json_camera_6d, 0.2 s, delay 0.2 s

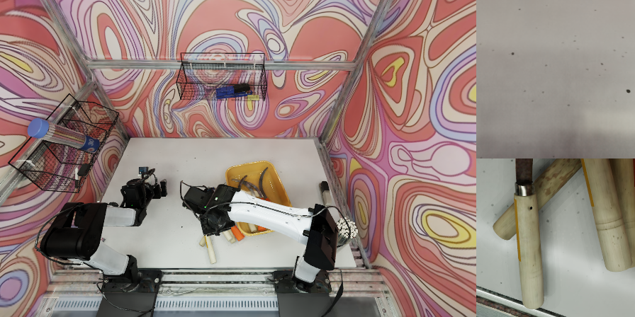R -77 239 721, -13 54 83, 94 -20 28, 32. L -381 108 947, -4 -40 92, 100 -3 3, 93. Camera 883, 0 -64 -77
{"right": {"position": [-0.077, 0.239, 0.721], "rotation": [-0.314, -0.821, 0.476, 0.940, -0.199, 0.278], "gripper": 0.032}, "left": {"position": [-0.381, 0.108, 0.947], "rotation": [-0.013, -0.916, -0.400, 0.999, -0.028, 0.031], "gripper": 0.093}}

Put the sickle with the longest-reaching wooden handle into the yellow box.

{"right": {"position": [-0.092, 0.243, 0.710], "rotation": [-0.298, -0.839, 0.455, 0.943, -0.187, 0.273], "gripper": 0.034}, "left": {"position": [-0.381, 0.108, 0.947], "rotation": [-0.013, -0.916, -0.400, 0.999, -0.028, 0.031], "gripper": 0.093}}
